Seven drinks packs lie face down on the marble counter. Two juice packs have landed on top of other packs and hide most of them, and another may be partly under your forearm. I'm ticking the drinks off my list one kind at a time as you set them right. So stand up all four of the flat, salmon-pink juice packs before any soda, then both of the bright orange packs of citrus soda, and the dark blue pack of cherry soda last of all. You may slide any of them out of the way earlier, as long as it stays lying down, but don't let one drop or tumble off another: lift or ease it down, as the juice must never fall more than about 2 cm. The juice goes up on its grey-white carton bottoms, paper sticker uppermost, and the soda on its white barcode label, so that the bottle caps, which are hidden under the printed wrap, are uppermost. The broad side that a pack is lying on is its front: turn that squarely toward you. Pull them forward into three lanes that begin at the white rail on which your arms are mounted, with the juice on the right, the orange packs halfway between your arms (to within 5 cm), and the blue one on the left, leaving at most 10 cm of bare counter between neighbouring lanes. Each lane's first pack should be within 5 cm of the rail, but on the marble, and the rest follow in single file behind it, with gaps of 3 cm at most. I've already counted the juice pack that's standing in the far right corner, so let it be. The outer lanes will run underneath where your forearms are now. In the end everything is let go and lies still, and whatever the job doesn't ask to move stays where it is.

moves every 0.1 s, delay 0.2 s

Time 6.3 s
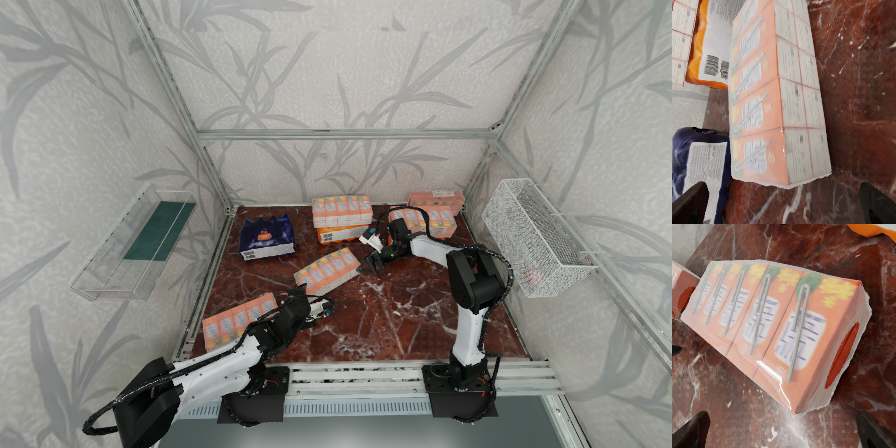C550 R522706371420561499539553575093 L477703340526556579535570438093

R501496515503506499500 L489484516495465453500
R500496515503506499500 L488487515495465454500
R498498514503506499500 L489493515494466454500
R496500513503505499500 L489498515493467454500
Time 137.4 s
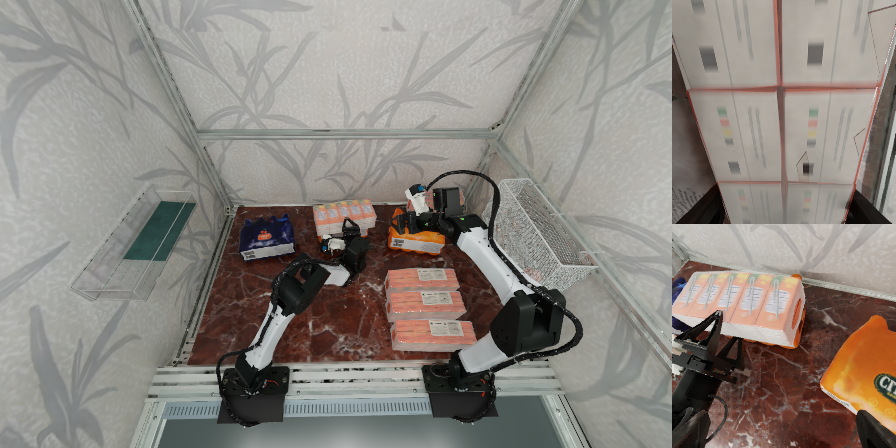C550 R554661390452562562587523544093 L509690409482505598501400505070

L498495506501499500460
L497496505
L497496503
L497496502
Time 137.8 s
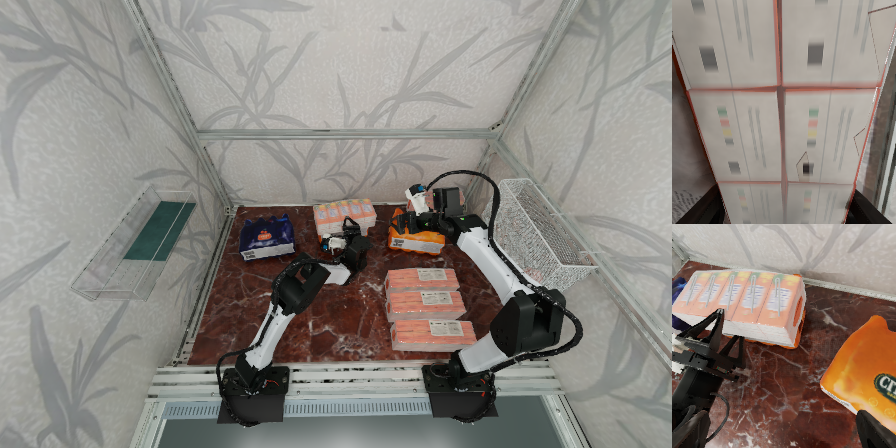C550 R554661390452562562587523544093 L509690410482506598501400506070

L497496502
L497496502
L498496501
L498496501
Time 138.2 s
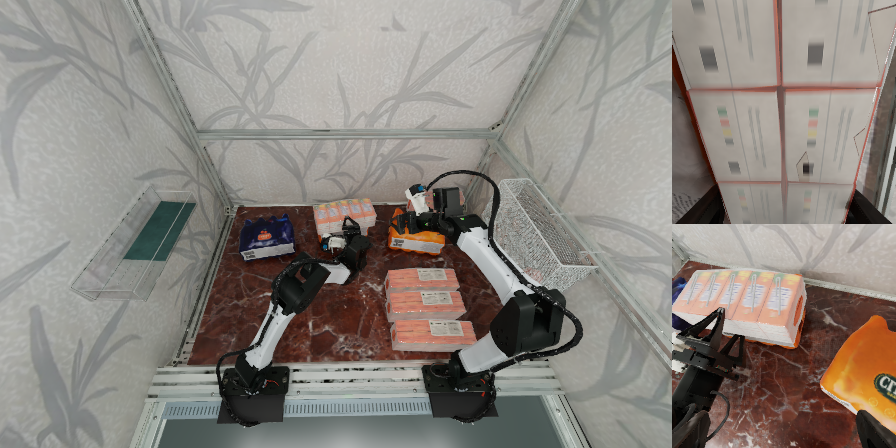C550 R554661390452562562587523544093 L509690410482506598501400506070

L498496500
L499496500
L499497496
L500498493
L500499489
L501499486
L501500486
L501500487
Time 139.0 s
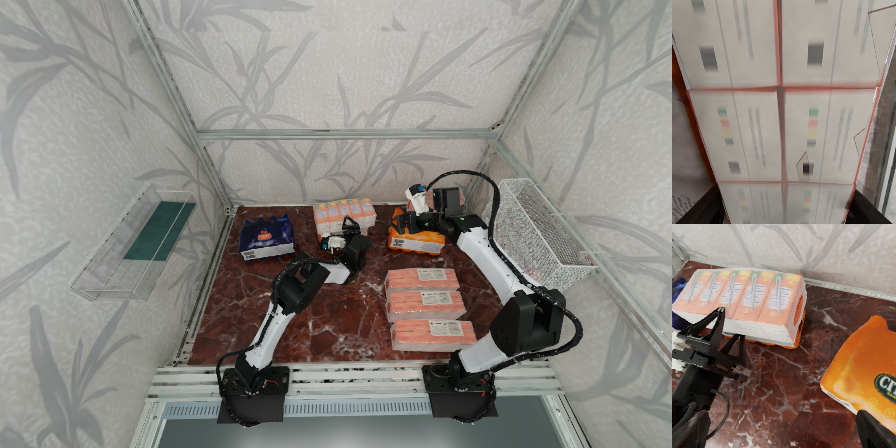C550 R554661390452562562587523544093 L509690411482505598501400506070

L501499487
L501499487
L501499487
L499499490
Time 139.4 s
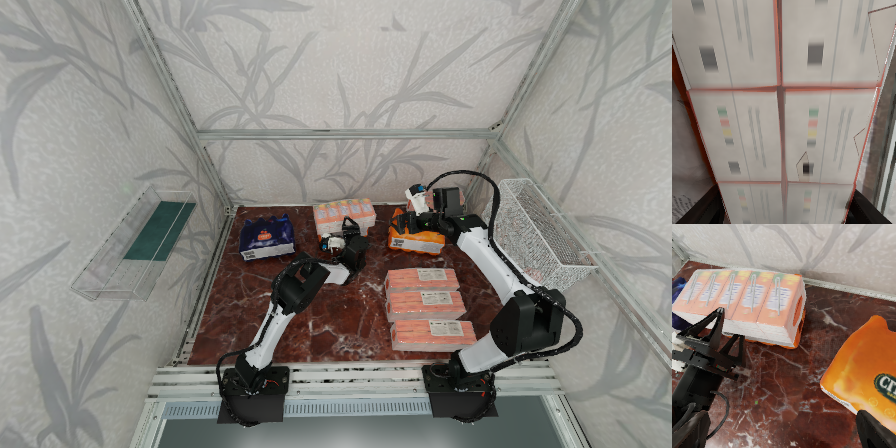C550 R554661390452562562587523544093 L509690410483505598501400505070

L499499491
L500499493
L500499495
L501499498499500500524
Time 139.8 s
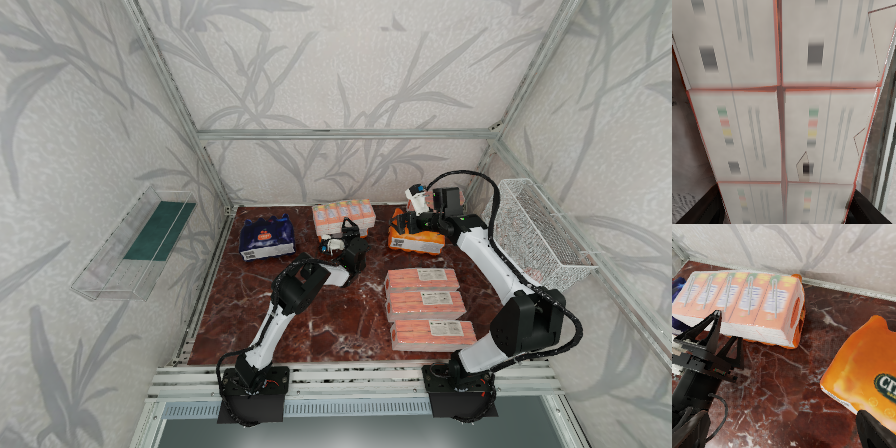C550 R554661390452562562587523544093 L508690409482504598501400504070

L501499500499501500524
L502499500499501500521
L505501502499503499500
L505504503499504499500
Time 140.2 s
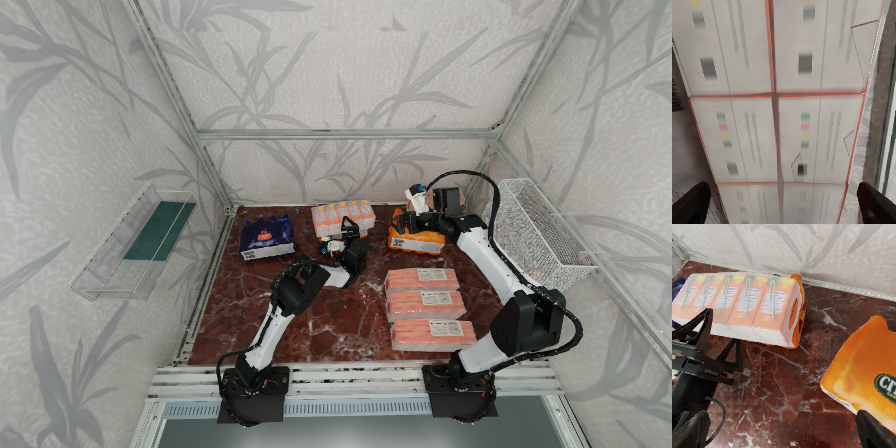C550 R554661390452562562587523544093 L507689407478504598502400504091

L505505503499504499500
L505503503500503498500
L504503502
L502502502
